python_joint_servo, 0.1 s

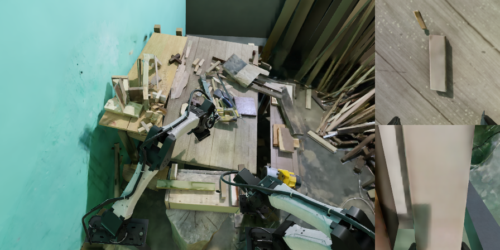R joints 42 69 31 -52 0 40, 114 -193 159, 0 0 -100, 5 -100 0, 30. L joints -32 151 129 -51 -4 23, 491 9 115, 28 -9 -96, -79 -59 -18, 62. Camera -125 42 1076, 56 3 -83, 7 -100 1
right.servo_j([0.741, 1.212, 0.545, -0.910, 0.002, 0.700])
right.gripper.move(0.030)
left.servo_j([-0.560, 2.635, 2.244, -0.894, -0.064, 0.398])
left.gripper.move(0.062)

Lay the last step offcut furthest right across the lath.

right.servo_j([0.770, 1.220, 0.550, -0.907, 0.000, 0.731])
right.gripper.move(0.014)
left.gripper.move(0.063)
